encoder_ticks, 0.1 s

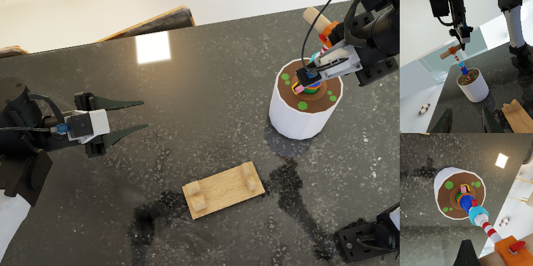R joints 14 88 110 -91 -1 -88, 293 -270 314, 34 10 -94, 92 19 35, 2. L joints -19 78 65 -4 71 43, 272 87 350, -1 -99 -10, -90 5 -44, 35. Camera 5 8 844, 39 -2 -92, -24 -97 -8
2208,3052,3297,1013,2039,1051,2,1831,2940,2782,2004,2852,2537,35

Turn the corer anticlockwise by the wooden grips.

2119,3053,3319,1022,2020,958,2,1831,2940,2782,2004,2852,2537,36
